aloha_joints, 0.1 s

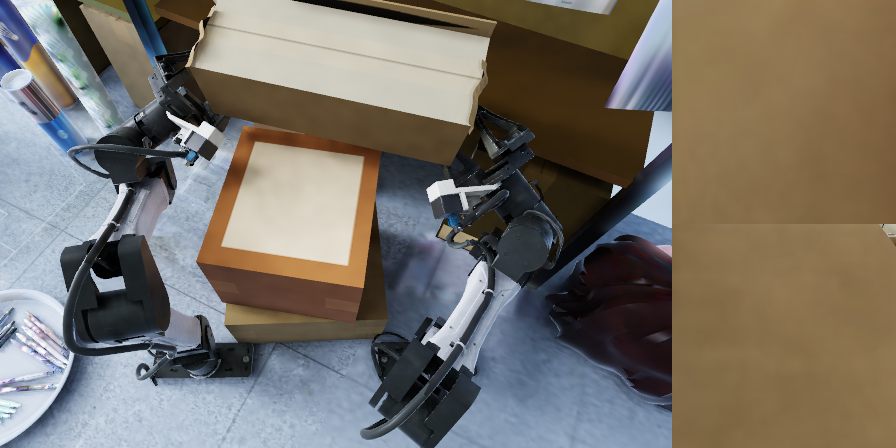R joints -39 50 36 70 -67 -32, 235 -220 439, 74 59 32, -23 -24 95, 90. L joints 10 83 55 82 63 38, 342 138 446, 42 -83 37, 16 -34 -93, 90. Camera -171 -35 890, 49 -1 -87, -1 -100 1
[0.175, 1.447, 0.961, 1.428, 1.095, 0.666, 0.98, -0.687, 0.868, 0.635, 1.221, -1.171, -0.563, 0.98]

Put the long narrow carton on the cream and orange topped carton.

[0.191, 1.318, 0.806, 1.482, 1.148, 0.696, 0.96, -0.670, 0.789, 0.581, 1.301, -1.174, -0.532, 0.96]
